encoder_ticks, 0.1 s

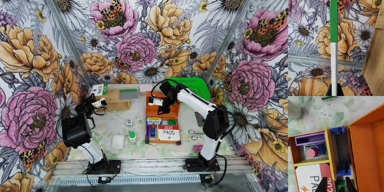R joints 31 106 95 -68 -20 -43, 301 -52 168, -2 39 -92, 97 -22 -12, 25. L joints 25 99 33 69 27 82, 431 420 208, 100 -4 6, 5 -12 -99, 4. Camera -155 65 881, 65 -2 -76, -2 -100 0
2397,3251,3124,1272,1820,1555,25,2333,3172,2429,2832,2350,2983,4

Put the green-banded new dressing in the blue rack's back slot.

2375,3291,3206,1229,1727,1632,26,2244,3098,2381,2850,2216,2933,0
